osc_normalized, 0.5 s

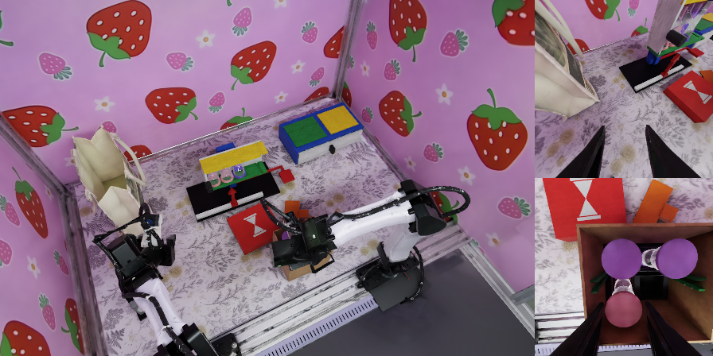R 126 -46 120, 32 -3 -95, -6 -100 1, 50. L 326 287 158, 70 -42 -57, -51 -86 0, 52. Camera -185 196 1096, 50 -24 -83, -43 -90 -1

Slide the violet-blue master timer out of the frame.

[-0.002, -0.030, 0.104, -0.041, -0.022, 0.018, -0.04, 0.000, 0.000, 0.000, 0.000, 0.000, 0.000, -0.10]
